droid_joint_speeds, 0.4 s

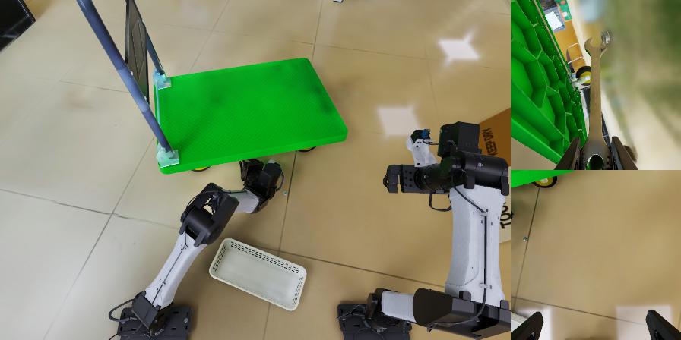R joints -14 78 97 -83 -7 -11, 280 -358 307, 45 1 -89, -3 -100 -3, 95. L joints -40 146 93 30 -65 84, 534 66 54, 88 45 -17, -27 17 -95, 30. Camera -98 38 931, 56 -2 -83, -2 -100 1

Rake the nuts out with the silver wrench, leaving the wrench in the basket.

[0.00, 0.00, 0.00, 0.00, 0.00, 0.00, 0.00, 0.05, -0.12, -0.36, 0.46, 0.42, 0.29, 1.00]
